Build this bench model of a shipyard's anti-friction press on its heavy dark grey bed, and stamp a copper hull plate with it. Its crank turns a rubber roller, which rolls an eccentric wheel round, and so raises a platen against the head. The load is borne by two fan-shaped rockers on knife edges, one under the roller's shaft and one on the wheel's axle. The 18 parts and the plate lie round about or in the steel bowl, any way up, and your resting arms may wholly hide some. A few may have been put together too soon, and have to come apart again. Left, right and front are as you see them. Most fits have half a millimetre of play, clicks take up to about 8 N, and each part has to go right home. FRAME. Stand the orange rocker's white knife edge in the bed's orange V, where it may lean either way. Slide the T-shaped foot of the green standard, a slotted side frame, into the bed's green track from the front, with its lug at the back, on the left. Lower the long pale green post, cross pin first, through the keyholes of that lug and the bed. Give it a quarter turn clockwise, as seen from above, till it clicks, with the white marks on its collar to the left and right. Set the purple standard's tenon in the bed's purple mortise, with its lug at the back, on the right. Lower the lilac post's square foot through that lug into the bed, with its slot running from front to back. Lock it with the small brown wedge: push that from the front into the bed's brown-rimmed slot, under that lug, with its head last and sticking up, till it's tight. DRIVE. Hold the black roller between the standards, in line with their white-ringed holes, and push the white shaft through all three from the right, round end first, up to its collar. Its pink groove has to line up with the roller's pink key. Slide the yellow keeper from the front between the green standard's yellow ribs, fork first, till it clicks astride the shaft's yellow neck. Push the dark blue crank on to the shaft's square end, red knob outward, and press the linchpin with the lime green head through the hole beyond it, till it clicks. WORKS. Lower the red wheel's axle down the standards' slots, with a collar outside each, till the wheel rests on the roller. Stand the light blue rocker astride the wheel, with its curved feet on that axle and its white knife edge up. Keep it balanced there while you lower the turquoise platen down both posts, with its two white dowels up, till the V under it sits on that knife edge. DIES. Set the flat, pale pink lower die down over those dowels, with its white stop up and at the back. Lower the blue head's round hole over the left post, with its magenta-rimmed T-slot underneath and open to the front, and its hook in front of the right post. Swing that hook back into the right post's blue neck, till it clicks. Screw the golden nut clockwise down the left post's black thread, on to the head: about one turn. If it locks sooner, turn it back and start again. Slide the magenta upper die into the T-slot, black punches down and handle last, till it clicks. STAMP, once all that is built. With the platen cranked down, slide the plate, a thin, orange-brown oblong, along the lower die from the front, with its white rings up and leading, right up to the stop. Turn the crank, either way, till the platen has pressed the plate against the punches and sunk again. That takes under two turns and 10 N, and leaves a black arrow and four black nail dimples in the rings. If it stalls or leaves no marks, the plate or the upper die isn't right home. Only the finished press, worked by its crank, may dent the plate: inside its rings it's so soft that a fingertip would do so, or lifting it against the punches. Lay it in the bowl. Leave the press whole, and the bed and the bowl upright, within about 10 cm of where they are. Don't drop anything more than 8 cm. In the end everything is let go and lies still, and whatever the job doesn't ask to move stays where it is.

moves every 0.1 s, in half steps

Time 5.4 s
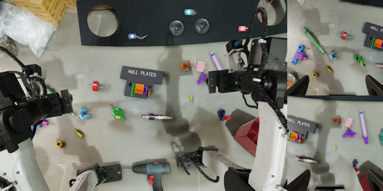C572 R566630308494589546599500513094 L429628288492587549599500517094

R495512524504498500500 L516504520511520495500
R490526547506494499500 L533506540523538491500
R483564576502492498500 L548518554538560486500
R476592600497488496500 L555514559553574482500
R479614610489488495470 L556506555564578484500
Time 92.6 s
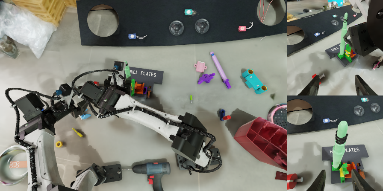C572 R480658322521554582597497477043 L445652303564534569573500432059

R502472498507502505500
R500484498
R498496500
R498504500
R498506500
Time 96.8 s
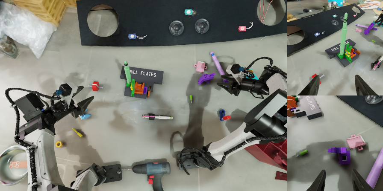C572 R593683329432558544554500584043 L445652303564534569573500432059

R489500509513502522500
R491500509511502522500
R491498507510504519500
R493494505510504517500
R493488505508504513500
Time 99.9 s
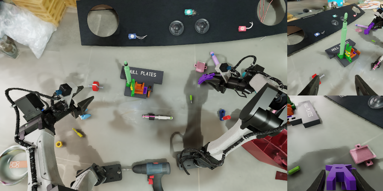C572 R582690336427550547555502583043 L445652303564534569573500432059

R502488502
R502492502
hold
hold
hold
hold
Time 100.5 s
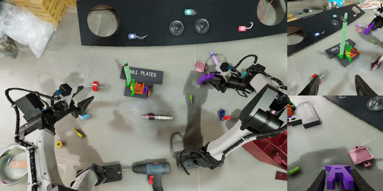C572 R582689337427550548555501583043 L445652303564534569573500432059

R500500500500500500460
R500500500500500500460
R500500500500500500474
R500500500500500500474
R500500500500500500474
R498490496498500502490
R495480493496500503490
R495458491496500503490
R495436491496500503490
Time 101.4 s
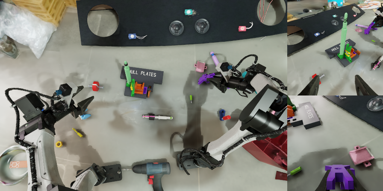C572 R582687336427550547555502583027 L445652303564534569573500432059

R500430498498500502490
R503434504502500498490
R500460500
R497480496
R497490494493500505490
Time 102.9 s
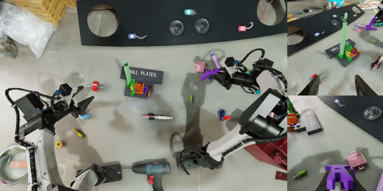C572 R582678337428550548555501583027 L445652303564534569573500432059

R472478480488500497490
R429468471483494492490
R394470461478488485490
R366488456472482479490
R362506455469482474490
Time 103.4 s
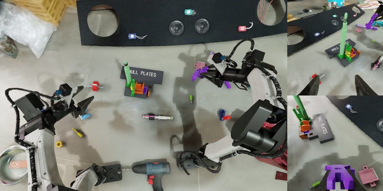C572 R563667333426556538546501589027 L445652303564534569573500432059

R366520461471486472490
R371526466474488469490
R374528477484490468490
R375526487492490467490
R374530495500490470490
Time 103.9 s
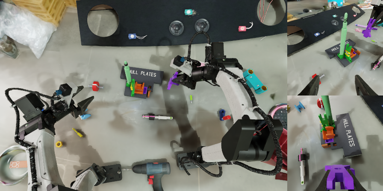C572 R530666323430570515528508596027 L445652303564534569573500432059

R371532502505490472490
R379534514513492477490
R386536522516492484490
R417542538516496488490
R438552549515500490490
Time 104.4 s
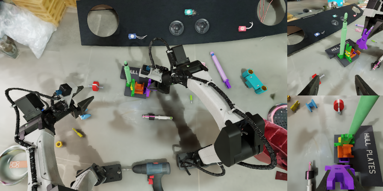C572 R504670317434575505514506599027 L445652303564534569573500432059

R470560551515504492490
R488560547515506494490
R495556540511506493490
R499562528505506493490
R499558524503504490490
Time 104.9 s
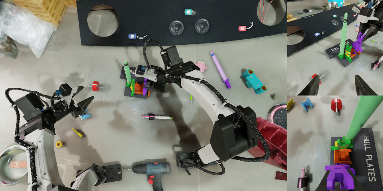C572 R501674319434575506514504599027 L445652303564534569573500432059

R502552520505504491490
R503544523507504491490
R503542523507504493490
R505542523507506493490
R505542523507506493490
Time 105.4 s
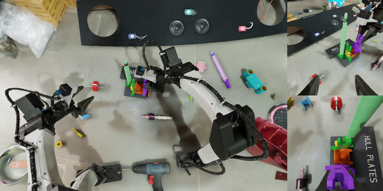C572 R501676320435576507514504599027 L445652303564534569573500432059

R504536521505504493490
R500520520506502497490
R498504516506502499490
R497496508
R498496502
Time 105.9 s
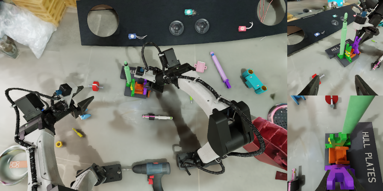C572 R501680322438578510516501599027 L445652303564534569573500432059

hold
R500498496
R500498496
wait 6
R498500500
R496502502502498502490
R496506502
R498510502
R498510504
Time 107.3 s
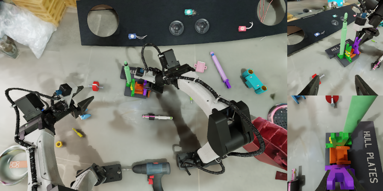C572 R501681322438578509516501599027 L445652303564534569573500432059

R495510505
R495510507
R495512507
R497518506500500500490
R502526504498500498490
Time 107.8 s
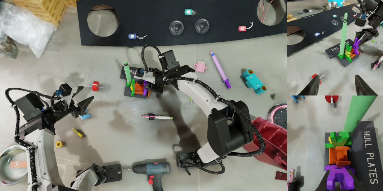C572 R501682322437577510516500599027 L445652303564534569573500432059

R502534500
R504542498495500495490
R507544495493500493490
R511544491489502491490
R513538490491502491490
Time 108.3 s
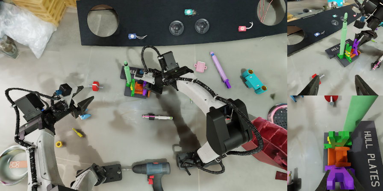C572 R501684322437577511516500599027 L445652303564534569573500432059

R513534490491502491490
R513532490491502491490
R513530490489502491490
R513530490489502491490
R513530490489502491490
R511528491491502493490
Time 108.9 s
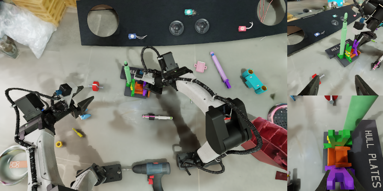C572 R501685322437577510516500599027 L445652303564534569573500432059

R511522491493502493490
R511520491493502493490
R511520491493502493490
R509518491493500495490
R509518491493500495490
R509518491493500495490
R507518489493500495490
R507518489493500495490
R507518489493500495490
R507518491493500495490
R507518491493500495490
R507518489493500495490
R507518489493500495490
R505512493494500497490
R500506496498500500490
R498502498
R498498498500498500490
R498498500500498500520
R498498500500500500520
R498498500500500500518
R491482507505498507500
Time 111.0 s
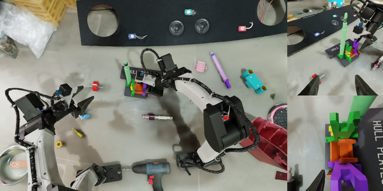C572 R503690320442581506517505598045 L445652303564534569573500432059

R484468514511498511500
R482466516513496512500
R495458509509496511500
R508452503507496509500
R520436500507496509500
R529418497507494511500
R524410505513496512500
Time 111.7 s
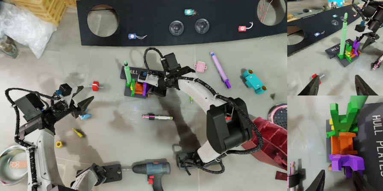C572 R507688319443582506519506598045 L445652303564534569573500432059

R512410514516496514500
R501426512515494512500
R495442509513494512500
R493452507511494511500
R491454505511494511500
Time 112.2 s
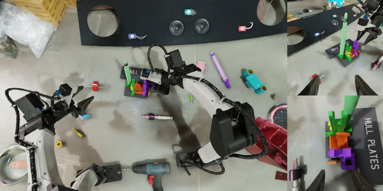C572 R509683320442581508519504598045 L445652303564534569573500432059

R491454507511494511500
R491454507511494511500
R493458507511496509500
R493468507509496507500
R496484503503498504500
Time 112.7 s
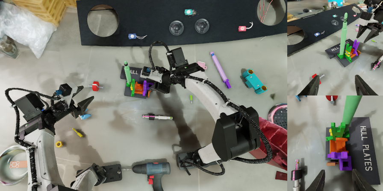C572 R508677321438578510516500599045 L445652303564534569573500432059

hold
R500506500
R502506500
R502506500
R502506500
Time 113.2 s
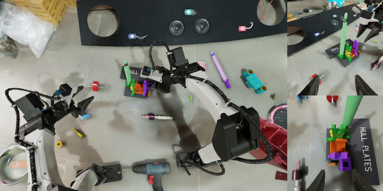C572 R508677321437577510516501599045 L445652303564534569573500432059

R500506500
R500506500
R500506500
R500506500
R500506500
R525502495497508496500
R549498492493516493500
R599496498489532491500
R637494499488546486500
R661500503484556484496
R667512504480560479500
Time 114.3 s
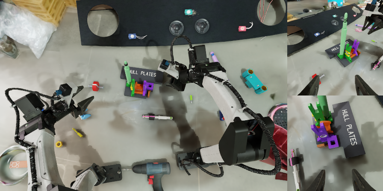C572 R529674325443580521539504592043 L445652303564534569573500432059

R664526508474560479500
R662532508470562478500
R660532513470560480500
R658532523470558482500
R658540527468556482500
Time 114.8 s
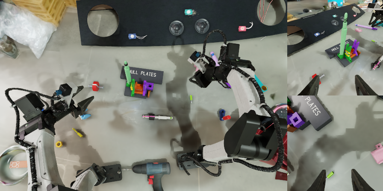C572 R562677331460587529572510569042 L445652303564534569573500432059

R656544523464554483500
R654546523463550485500
R653548521463548487500
R648552522467544490500
R642554521467540492500
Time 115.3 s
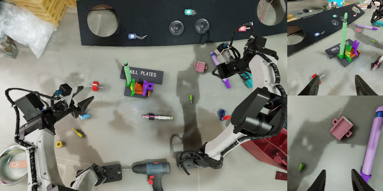C572 R593683341473593526590514542042 L445652303564534569573500432059

R620556523473532493500
R602556524477526493500
R567550516480516496500
R545546514484512496500
R523534497484508496500
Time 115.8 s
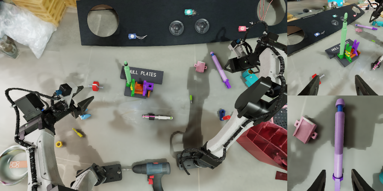C572 R610690350478594525594513531042 L445652303564534569573500432059

R512528487486506496500
R508522483486506496500
R508522485486506496500
R508522485486506496500
R508522485488504497500
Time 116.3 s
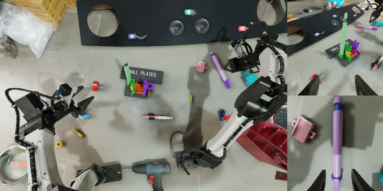C572 R611691350479595523595513529042 L445652303564534569573500432059

R506520487490504499500
R503516490492502499500
R501510492
R500504496
hold
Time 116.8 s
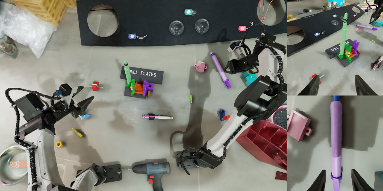C572 R611693348480596519595514527042 L445652303564534569573500432059

hold
hold
R490508497496500514500
R481516494493500525500
R484524500492500531500
R485528506494500534500
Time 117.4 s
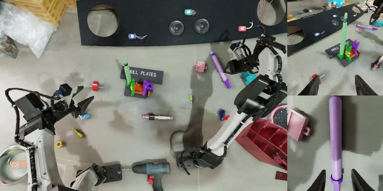C572 R612696348474595516594521525042 L445652303564534569573500432059

R484526514501498524500
R482522518504498517500
R476520515507496511500
R476522517507496509500
R474528515505496509500
